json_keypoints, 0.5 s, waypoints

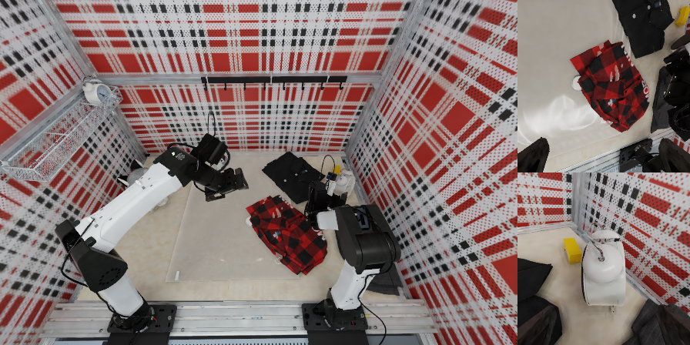R 430 -399 106, 66 -70 -27, -65 -71 26, 93. L 329 15 254, 25 -44 -86, 5 -88 47, 93. Camera -48 -67 793, 65 0 -76, -1 -100 -1
{"right": {"points": [351.0, -314.4, 138.1, 466.9, -358.3, 91.0, 393.4, -438.7, 120.1]}, "left": {"points": [299.9, 67.8, 357.7, 332.2, -35.1, 280.6, 326.6, 64.2, 227.9]}}

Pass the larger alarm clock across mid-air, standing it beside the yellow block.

{"right": {"points": [342.4, -308.5, 144.4, 455.9, -355.1, 94.2, 381.7, -433.8, 126.3]}, "left": {"points": [299.7, 67.9, 357.5, 332.1, -35.2, 280.6, 326.3, 64.6, 227.6]}}
